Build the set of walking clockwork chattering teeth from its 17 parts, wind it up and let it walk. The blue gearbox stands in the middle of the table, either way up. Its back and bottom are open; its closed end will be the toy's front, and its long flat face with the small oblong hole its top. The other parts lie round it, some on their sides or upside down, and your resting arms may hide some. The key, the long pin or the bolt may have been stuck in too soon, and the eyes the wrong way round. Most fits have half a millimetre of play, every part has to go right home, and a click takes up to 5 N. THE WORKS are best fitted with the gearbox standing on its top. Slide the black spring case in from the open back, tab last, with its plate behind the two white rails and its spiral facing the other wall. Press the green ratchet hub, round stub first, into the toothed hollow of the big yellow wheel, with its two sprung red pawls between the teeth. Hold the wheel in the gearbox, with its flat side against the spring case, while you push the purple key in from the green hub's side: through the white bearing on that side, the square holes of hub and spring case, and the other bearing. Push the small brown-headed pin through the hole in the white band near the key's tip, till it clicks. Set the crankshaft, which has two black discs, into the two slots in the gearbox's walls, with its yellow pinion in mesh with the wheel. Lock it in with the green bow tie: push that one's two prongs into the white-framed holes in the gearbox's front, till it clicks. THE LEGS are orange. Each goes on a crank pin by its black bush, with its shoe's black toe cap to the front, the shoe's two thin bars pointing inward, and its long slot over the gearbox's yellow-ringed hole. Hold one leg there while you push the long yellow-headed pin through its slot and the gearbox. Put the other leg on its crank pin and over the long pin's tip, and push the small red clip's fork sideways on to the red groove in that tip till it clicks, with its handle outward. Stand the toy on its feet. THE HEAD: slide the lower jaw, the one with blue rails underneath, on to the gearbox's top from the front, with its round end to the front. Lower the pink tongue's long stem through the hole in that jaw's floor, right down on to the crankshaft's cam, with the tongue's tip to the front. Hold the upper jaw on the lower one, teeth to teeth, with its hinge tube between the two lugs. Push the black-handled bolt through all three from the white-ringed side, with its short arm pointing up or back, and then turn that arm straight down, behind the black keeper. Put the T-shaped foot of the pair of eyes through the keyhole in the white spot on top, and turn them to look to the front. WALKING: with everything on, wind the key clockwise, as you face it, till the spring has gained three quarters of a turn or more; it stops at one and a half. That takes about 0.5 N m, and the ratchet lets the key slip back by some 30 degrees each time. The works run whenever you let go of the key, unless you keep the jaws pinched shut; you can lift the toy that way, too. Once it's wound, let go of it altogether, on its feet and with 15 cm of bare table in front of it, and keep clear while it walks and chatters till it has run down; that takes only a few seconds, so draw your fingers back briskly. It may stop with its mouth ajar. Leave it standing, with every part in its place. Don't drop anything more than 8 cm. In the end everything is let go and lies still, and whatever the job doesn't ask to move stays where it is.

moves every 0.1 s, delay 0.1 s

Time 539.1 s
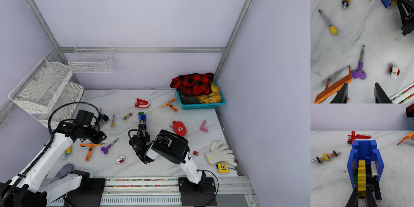C552 R479713361496526596600500504011 L427688334523592530584497445038

L505535509496507506500
L504536508496507506500
L504531508497507506500
L503527507498506505500
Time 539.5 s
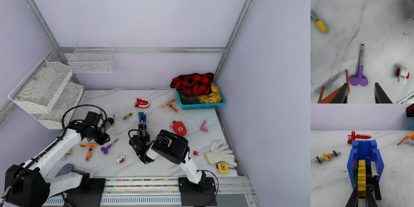C552 R479713361496526596600500504011 L428700335520595522580497441038

L503523506498506505500
L501514504500504504500
L501511503499504503500
L500511502499503503500
